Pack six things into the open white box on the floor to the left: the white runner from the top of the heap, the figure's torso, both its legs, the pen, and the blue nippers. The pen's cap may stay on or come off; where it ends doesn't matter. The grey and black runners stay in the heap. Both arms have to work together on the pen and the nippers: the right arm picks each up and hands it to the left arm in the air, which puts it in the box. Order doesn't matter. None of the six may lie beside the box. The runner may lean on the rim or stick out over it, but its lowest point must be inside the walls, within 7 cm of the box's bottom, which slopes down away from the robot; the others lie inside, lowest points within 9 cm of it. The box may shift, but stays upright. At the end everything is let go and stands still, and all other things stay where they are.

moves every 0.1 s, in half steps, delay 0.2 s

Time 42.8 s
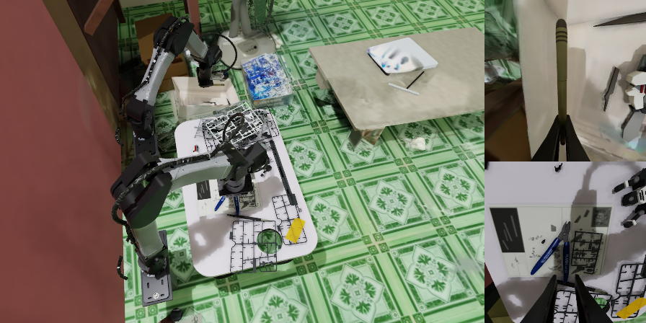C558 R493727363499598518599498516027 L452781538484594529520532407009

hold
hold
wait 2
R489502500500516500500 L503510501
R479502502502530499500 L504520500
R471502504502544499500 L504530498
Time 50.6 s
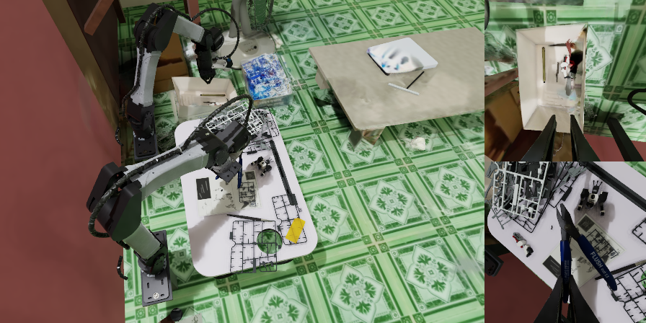C558 R485710376505593536576521438011 L462748512501600508526507404021

R485462541515508511500 L512438432480498485500
R490460548517508510500 L512434427478496483500
R493460544516506506500 L510444437481498486500
R494460548518506507500 L513436434480498485518
R495462550520508507500 L512434427477498482518
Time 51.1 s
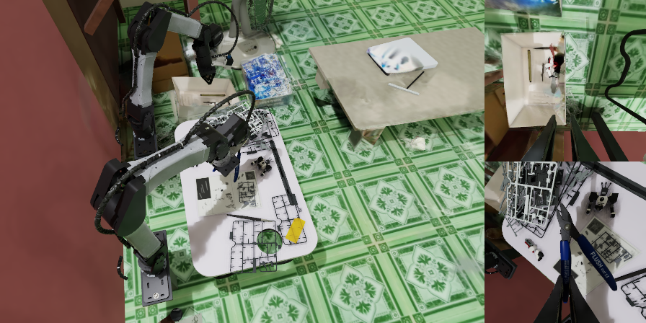C558 R484708382501592540571527435011 L464740502508600498528496404021

R496464545518506506500 L508444438480498485510
R495462550519508505500 L510438433480498483500
R495460554520508507500 L512436425478498483500
R496460547519506505500 L508446433481498486500
R499460553520506507500 L510438428480498485500
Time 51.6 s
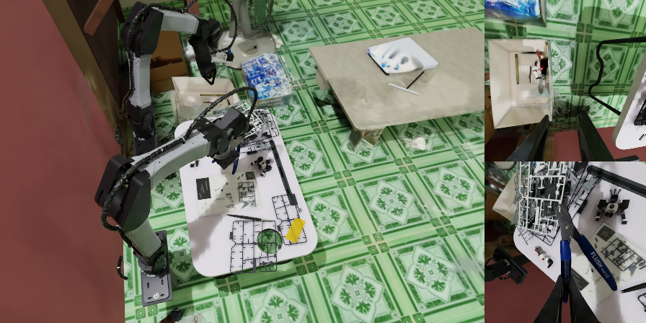C558 R483708389500589545566534433011 L467731494517598488528484405039

R498458555522508506500 L511434424477496482500
R497458549519506505500 L507444434478498485500
R496458552521506504500 L509438431478498483500
R498456555522508506500 L512436425475498482500
R499458548521506504500 L510442437480498485500
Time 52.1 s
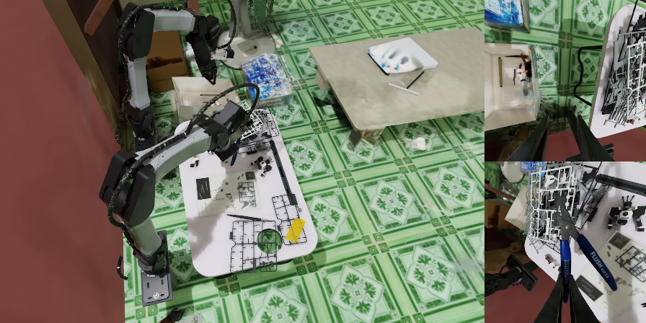C558 R483707397500586551561541432011 L470721483526594478527471408039

R499456555521506504500 L512434432480498483500
R498454557521506504500 L512430427479496481500
R500454550520504502500 L510438437480498485500
R499454553521506504500 L510434433480498483500
R500454556522508506500 L512432427477496482500
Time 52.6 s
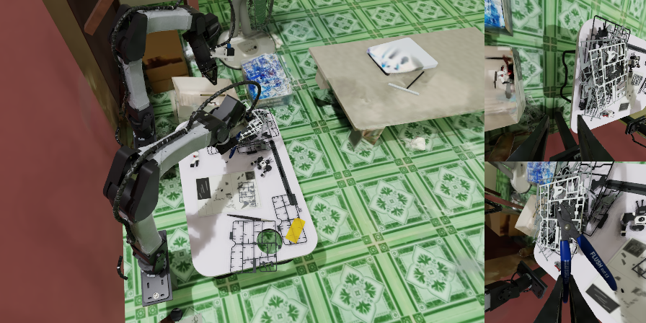C558 R483706406500582557555547432011 L474712473534589469525460412039

R500454550521506504500 L511440439480498483500
R499454555523506503500 L511432434479498481500
R498452557523506503500 L511430430476496480500
R500452550520504502500 L510438441480498483500
R500450556523506503500 L511432434479498481500
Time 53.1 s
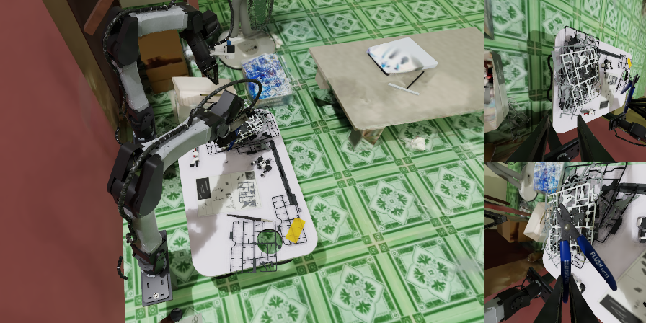C558 R482705412500579561550553431011 L476705464540583462524450417039

R502448556523506503500 L512430432479498481500
R502450549522504501500 L512438441481498482500
R501450552522504501500 L512438441481498482500
R502450549520504502500 L509446446482496484500
R502448549520504502500 L510452448483498486500
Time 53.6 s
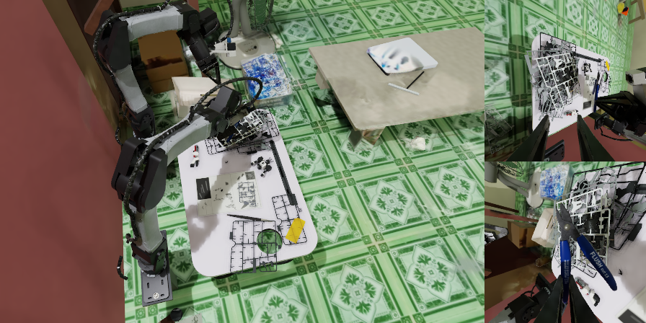C558 R482704420501575567544560433011 L479695453548575454520440423039

R501448543520504500500 L508460457486498487500
R501450537519502498500 L509472466488498488500
R502450534517502499500 L511484469491498489500
R503452533516502497500 L513488468493500490500
R503452532516502497500 L512486473497500488500
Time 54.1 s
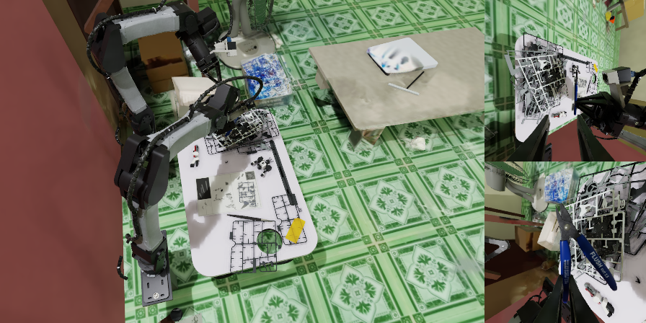C558 R482703425501572570540564434011 L481691447551570450519434428039

R502454530516502497500 L512484477497500488500
R504452529516502497500 L511484480497500488500
R506454530515502496500 L511484480497500488500
R507454525515500496500 L509486481497500488500
R505452522513500494500 L504484485500500489500
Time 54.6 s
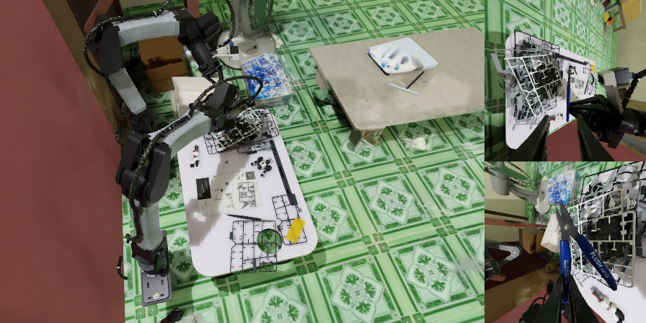C558 R482703429501569572536567435011 L483692443551569448519432429039

R505454517513498494500 L502482490500502489500
R504454515512498493500 L501480493500502489500
R504456514510498493500 L499482494500502489500
R504458514510498493500 L499482494500502489500
R503460512510498493500 L499484494501502491500
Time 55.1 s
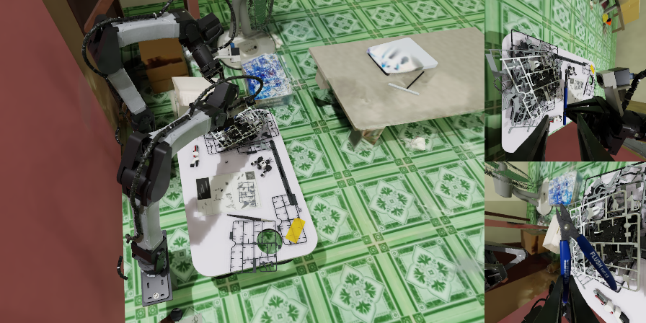C558 R482702430502568573536568436011 L484692442552568448519432430039

R501474506507498495500 L498490496
R498484501
R497486499
R499486498
R500486500
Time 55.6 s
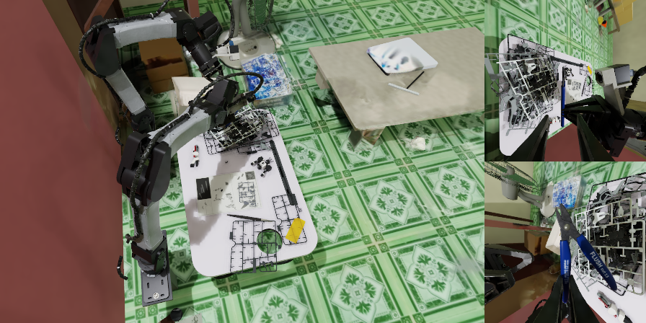C558 R483699432503566575537569438011 L484689441555566448516431430039

R500488500
R499488498
R499490498
R499492498
hold
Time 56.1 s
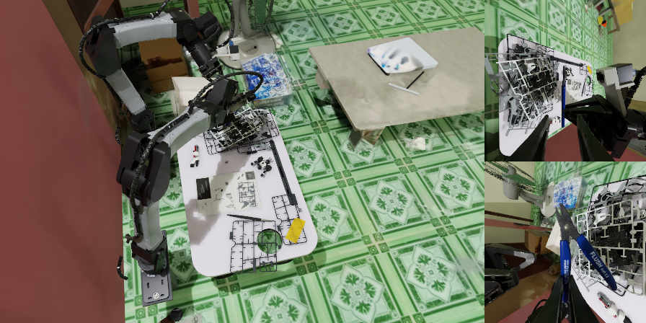C558 R483698432503565576539569439011 L484689441554566448516431429039

hold
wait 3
L513512486
L522520475
L528524468498498501500
L524514485
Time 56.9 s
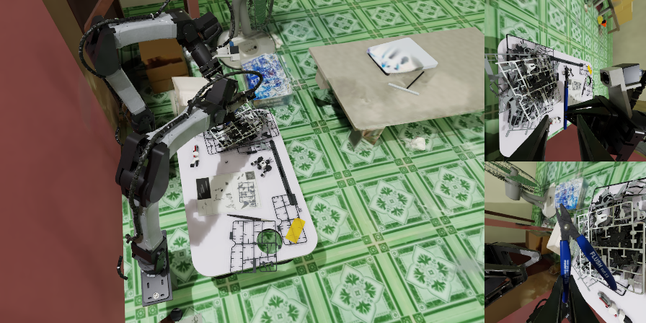C558 R483697432503565576539569439011 L485691439553565446514430430039

L523510497503492497500
L522510499504492498500
L520514496504494500500
L521512498504494500500
L515512500503494501500
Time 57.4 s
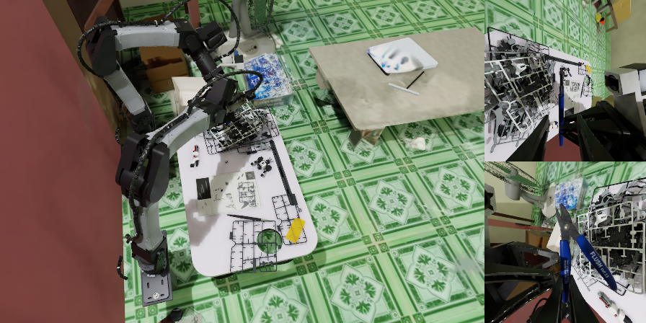C558 R482697431503565576539569439011 L488694435554564446513429430039

L513514499502494504500
L512516497502496504500
L513518494502496504500
L509518496502496504500
L506516498501496506500
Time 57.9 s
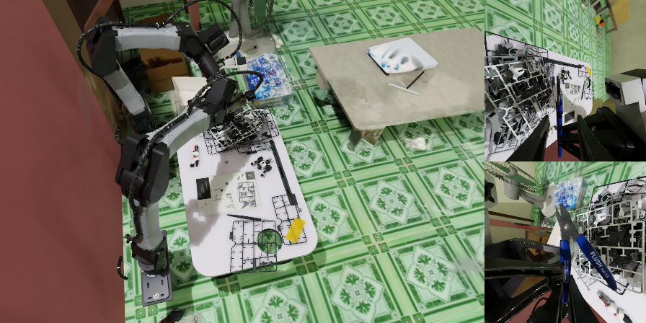C558 R482697431503566575539569439011 L490695434556564446513430430039

L504514498501496506495
R502498504 L502512499501496506495
R502498504 L502512499501496506492
L501512502501496506492
L499512503501498506492
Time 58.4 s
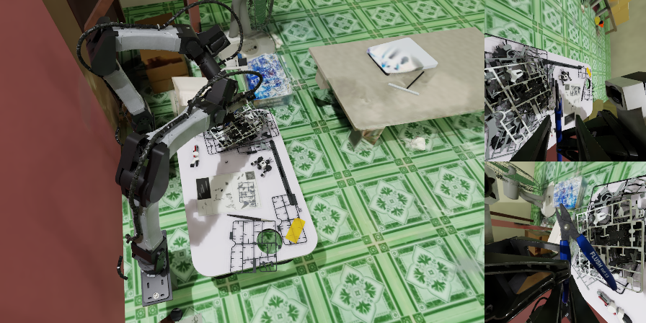C558 R482698431503566575538569438011 L491696433556563447513430430034

L499510503502498506492
L499510503500498504492
L498508501500500504492
L498506501499500503492
L498502501499500503492
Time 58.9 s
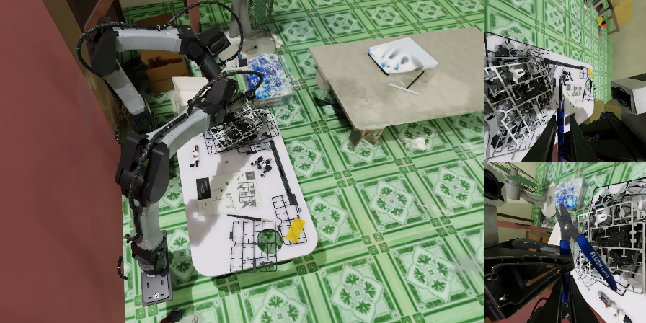C558 R483697432503565576539569439011 L491697433556565448515431430018

L498500501500500500494
L500498500500500500495
L500498500500500500495
L500496500499500498495
L499496498497500499495
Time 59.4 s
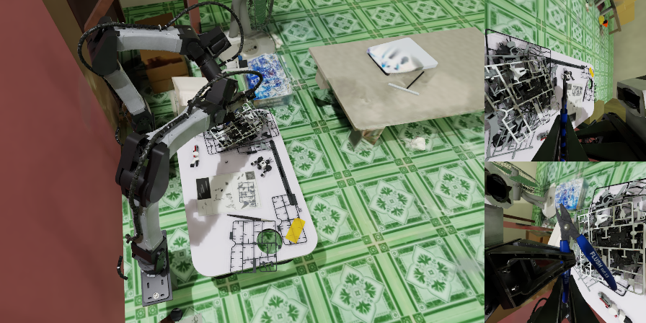C558 R483697432503565576539569439011 L491698434555566448515431429007

L499496498498500501495
L501496497497500499506
hold
hold
hold
hold
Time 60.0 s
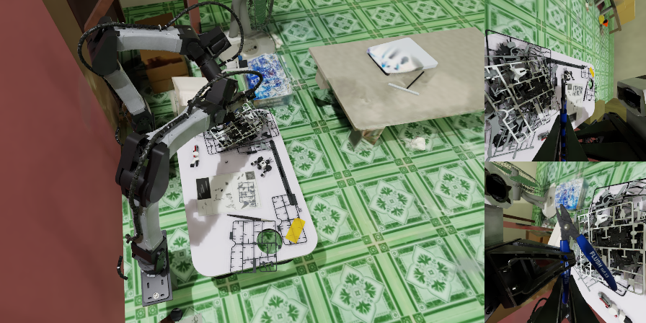C558 R483697432503565576539569439011 L491698434555566448516431429007

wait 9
R499502498498500501517
R499502498498500501517
R500502500500500500511
R502496504
R502496504
R502496504
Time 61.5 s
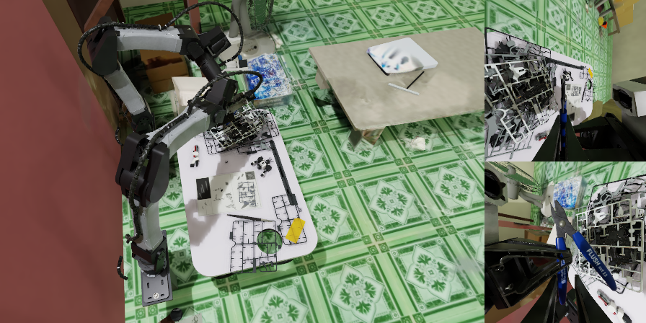C558 R482698431503566575538569438026 L491697434555565448517430431007

R502484488
R502470473
R501456452 L486494519
R500444435 L474488541
R502448419 L468498568512500508500
R504468409 L470506587521500513500
R504500403485500504500 L473520590529504518500
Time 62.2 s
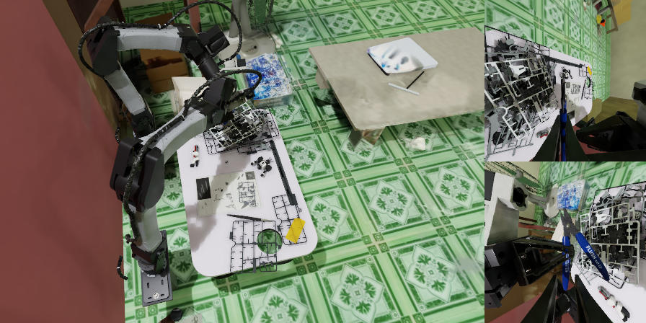C558 R482688426504561579540571443026 L488696437555564447516429431007

R501520402476502506500 L468536592534504524500
R501528400474502505500 L463544596539504529500
R501530395473504503500 L463546601539504531500
R502528393472504501500 L462550603542504532500
R504526394472504501500 L459552602542502532500
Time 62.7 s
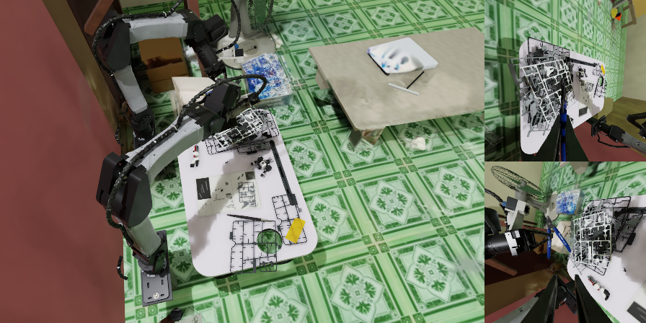C558 R485684414507563577540569440026 L486699451549574454519439423007

R505528395471506499505 L456554601541502535500
R504532394470506500505 L457554603541502535500
R504534392470506500500 L458556605543502534500
R504532392468506501500 L455558604543502534500
R503534390468506503500 L456558606543502534500
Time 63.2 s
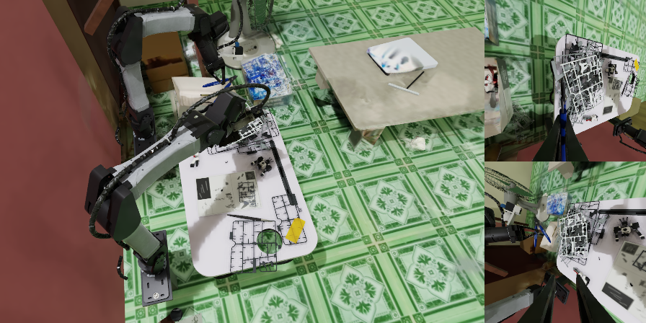C558 R489683397513570570540561432030 L481709468535589470525460411007

R501532391468506503500 L460558611544502531500
R499532392470506502500 L463558612546500530500
R497530392470506502500 L463558612546500530500
R496532393470506502500 L460560611546500532500
R496530393469506504500 L458564610545500533500
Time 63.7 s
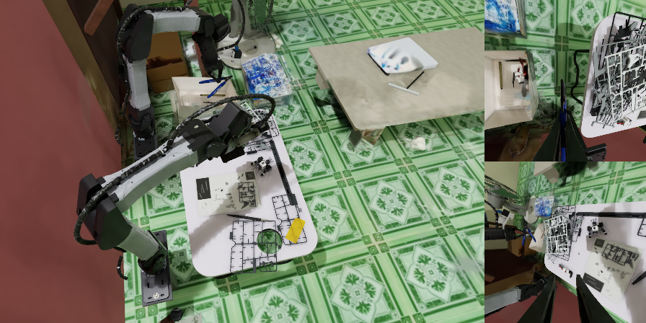C558 R494682382520575562538553424030 L476719482521597487526482405007

R494532394469504504500 L453566609545498535500
R492530395469504504500 L451566608544498536500
R492528395471504504500 L451564608544498536500
R490524395472504506500 L451562608545498535500
R488524396472504506505 L448562607545498535500
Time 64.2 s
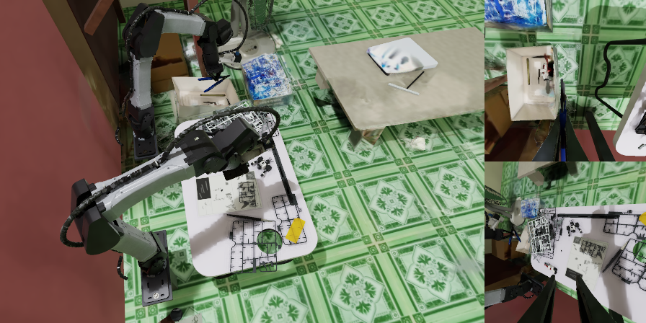C558 R498683366526581553536543417030 L472731496507600505524503403007

R487524399472504506505 L448560607545498535500
R486520402474504505500 L449558609546496537500
R486518402474504505500 L449558609548496536500
R486518402475504507500 L449560605548496536500
R487516403475502507500 L447560599548496536500
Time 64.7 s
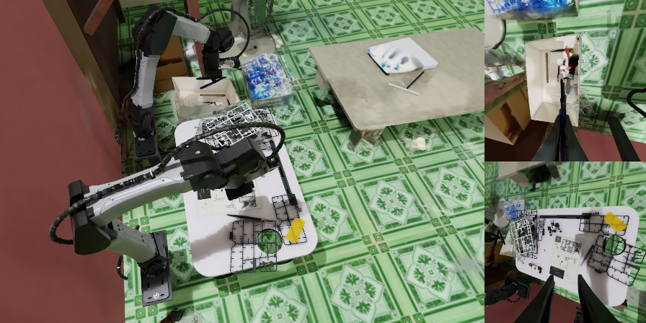C558 R502683349532585542532532411035 L468744510493597524520525405007

R486514406476502506500 L449562594548496536500
R487510408476502506500 L451564589550496535500
R486506410478502505500 L453566583549494533500
R486504412477502503500 L455566578548494532500
R486506412478502505500 L458566570539492525500
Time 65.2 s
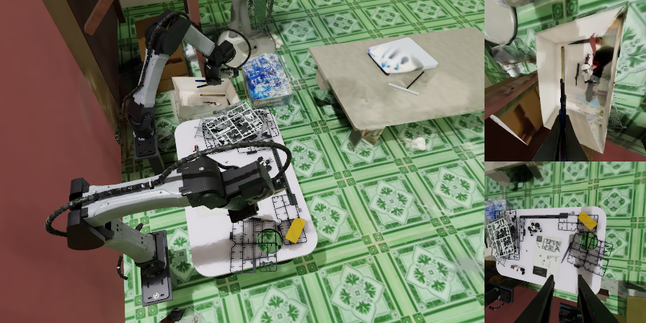C558 R505684335536588532529523407035 L464758520482590540512542410007

R484508413478502505500 L459566561532492519500
R487506414479502507500 L461566551526490515500
R486508421481502506500 L465562545524490511500
R482510442484500509500 L472540540522490510500
R482514449485500511505 L476528541523490508500
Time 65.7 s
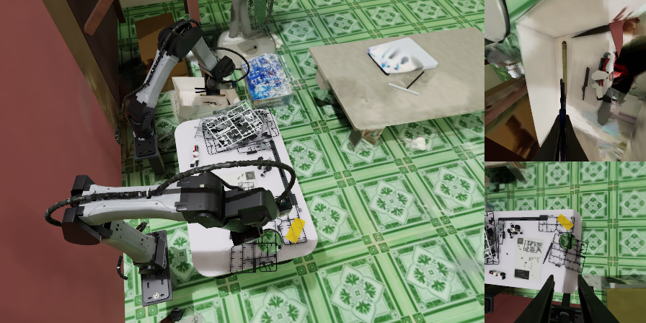C558 R508683317542588520525510404035 L460778525476584549506551414007

R484514452488500512505 L477516543523490508500
R485514450489502511500 L476516541521490508500
R482514458490502513500 L470516532518488512500
R481514467492500512500 L469510529516488513500
R482512473494500511500 L467506525516488513500
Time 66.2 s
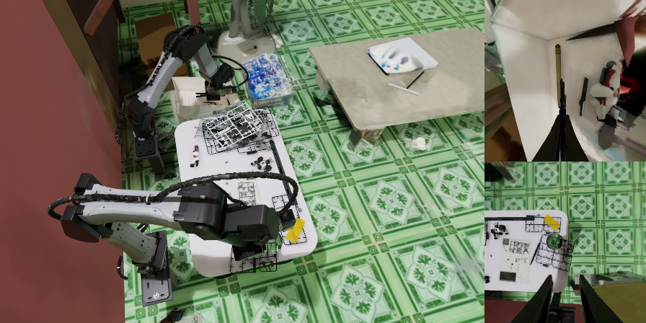C558 R509683309544589514523504403039 L460784527477583551506554416007

R482512473494502511500 L466504521514488512500
R482512473494502511500 L465504519514488512500
R482512473494502511500 L465504519514488512500
R484512474494502511500 L465504519512488512500
R484512478496502511500 L464504518512488512500
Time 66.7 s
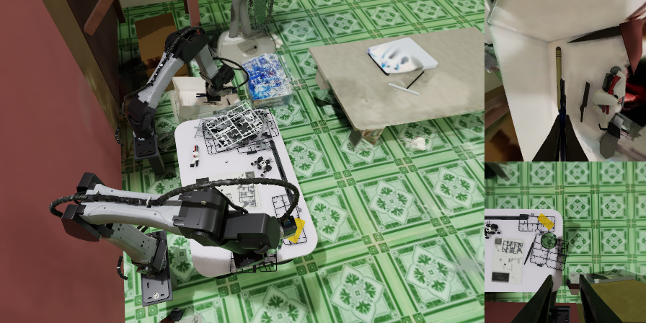C558 R510683305544589511523500403039 L461786528477582552507555417007

R483512486498502510500 L466502517512488512523
R482512488498502512500 L465502515512488512523
R482512493498502512500 L465502515512488512514
R480512493498502512500 L464500518512488512500
R480512493498502512500 L468498516512490512500
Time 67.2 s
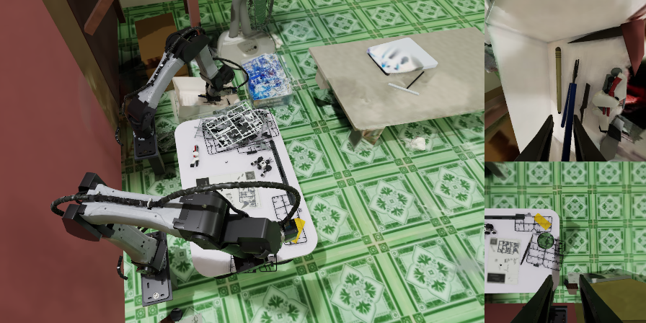C558 R510683303545589509523499403039 L460786528477582553507555417029

R480512493500502511500 L476492515510490509500
R483510496500500511500 L488490512509494507500
R487508499501500508500 L495492509508496503500
R492504501 L497496503
R496502502
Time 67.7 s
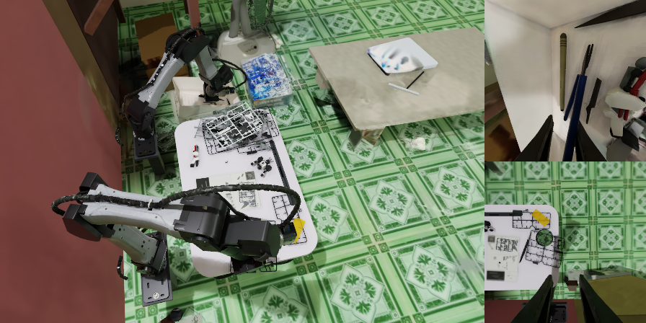C558 R508684302541591509522499402039 L457786531471578555508560420029

L498502496
L500504496
L499504494
L500504496
L500504496
L500504496
L500504496
L500502496
L500502496
L500502496
hold
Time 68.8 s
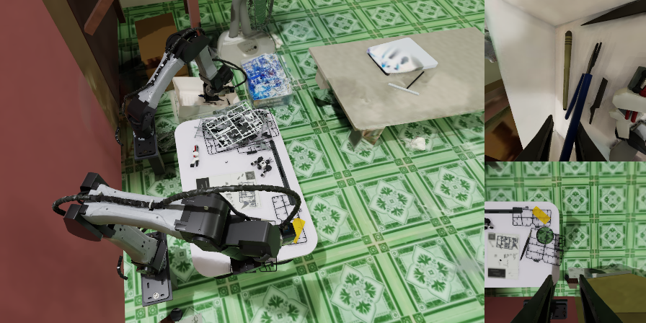C558 R508685302539591509522500402039 L456786531470577556508561421029

hold
hold
L511474480
L520450461
L529416442
L547380443
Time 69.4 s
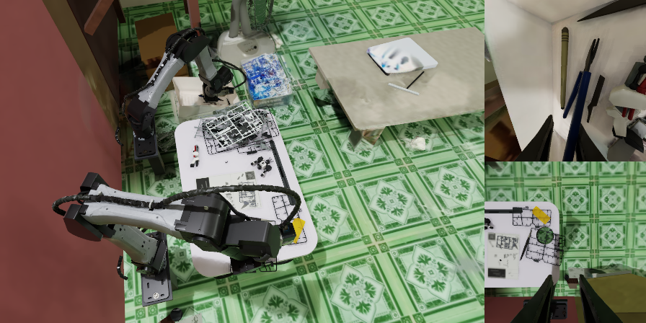C558 R508685302539591509522500402039 L455787527469578554507559419029

L551362447505496491500
L543364442502492490500
L528374434496486491500
L519384422490484491500
L519388418486484488500
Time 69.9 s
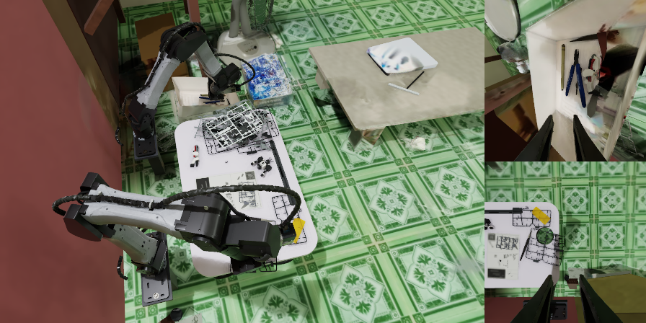C558 R508685302540591509522500402039 L466766515474579556509559420029

L522386414484484487500
L527382416485484485500
L531376419484482483500
L530376418484482483500
L527376416482482484500
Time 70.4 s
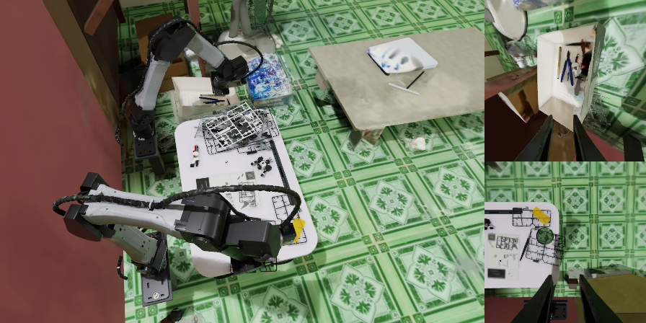C558 R508685302540591509522500402039 L473747501478585548520552417029

L522386414483484486540
L519394413484484487540
L513406414485484489529
L515414418485486489509
L513422418486486488505
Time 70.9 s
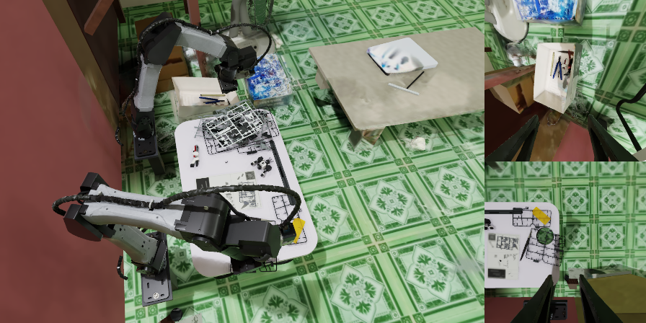C558 R508685302540591509522500402039 L482729486484590540531543415073

L515426418488486488500
L516430415488486488500
L518434416488486488500
L520440415490486487500
L519446413490486487500
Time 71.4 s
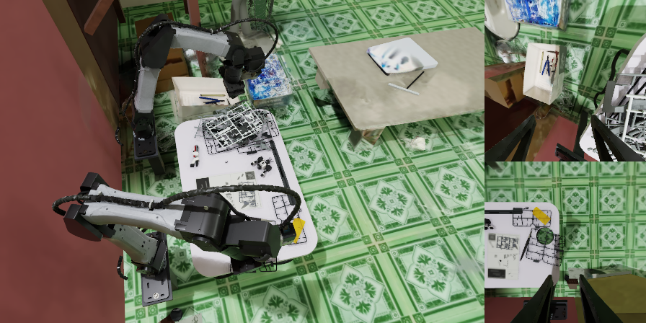C558 R508685302540591509522500402039 L489720471488594533538535414077

L519456411490486487500
L519462411488486488500
L519470413488486488500
L522474414488486488500
L522482414489486489500
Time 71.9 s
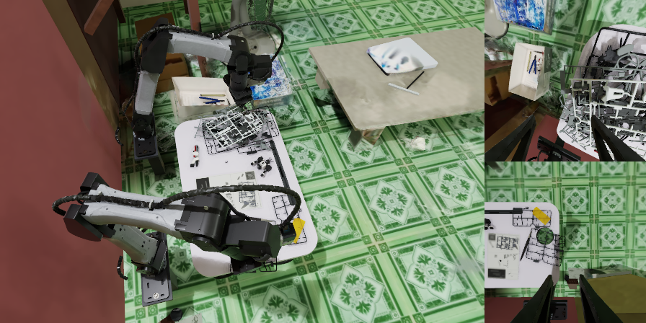C558 R508685302540591509522500402039 L495715454495596527545526414077

L525488415490486491500
L527492415490486491500
L525492415490486491500
L525490415490486491500
L527488416489486489500
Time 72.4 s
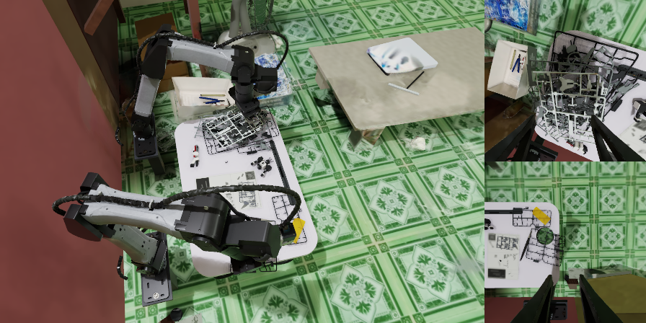C558 R508685302540591509522500402039 L502715438502597522550518415077

L527490416489486489500
L525490417490486491500
L530492418490486491500
L530492418489486489500
L526500419490486491500
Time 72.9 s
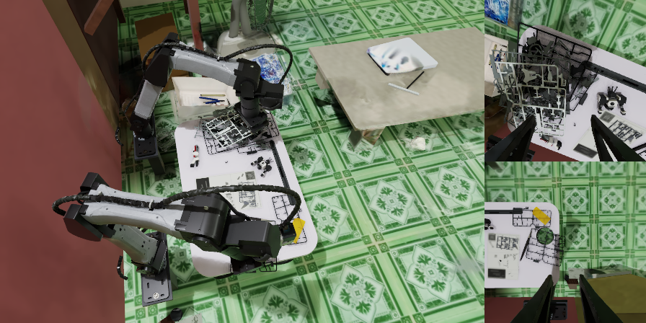C558 R508685302540591509522500402039 L509715419509598516556509418077

L527506421489488489500
L521502447492490492500
L520510455492492492500
L520512461494492492500
L522516460494492492500
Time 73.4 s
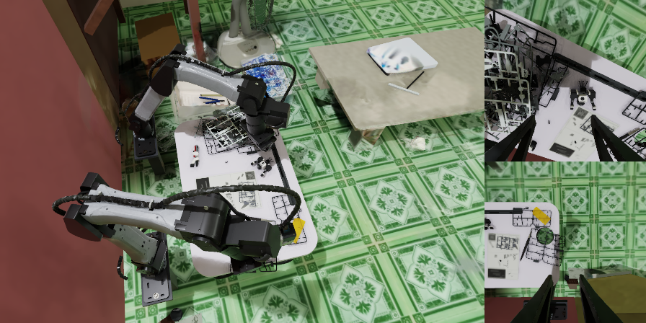C558 R508685302540591509522500402039 L513718406512599512560502420077

L517510469496496495500
L512512473
L512508482
L511508485
L509508485
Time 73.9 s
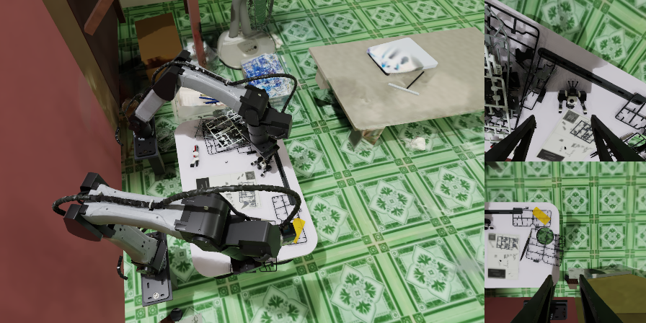C558 R508685302540591509522500402039 L516723400514598510563499422077

L506508484
L505508487
L505508487
L505508487
L502506490
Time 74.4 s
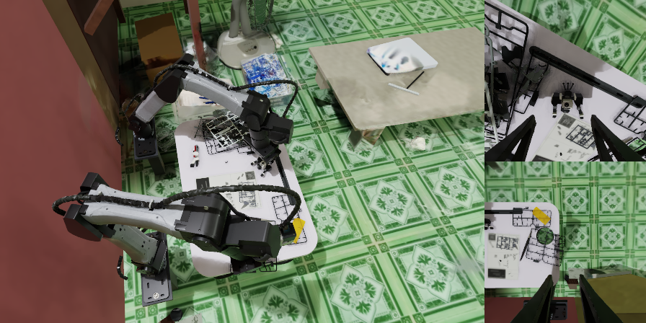C558 R508685302540591509522500402039 L517726398515598510563498422077

L501500493
L500494496
L498492496
L498492496
L498494496
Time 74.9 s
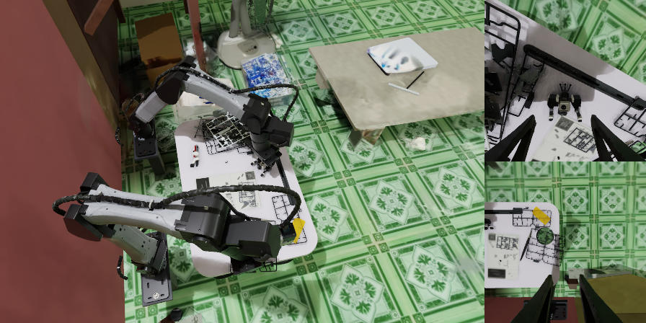C558 R508685302540591509522500402039 L518727397515598510563498422077

L498492496
L497494499
L498496501
L496498502
L496498502
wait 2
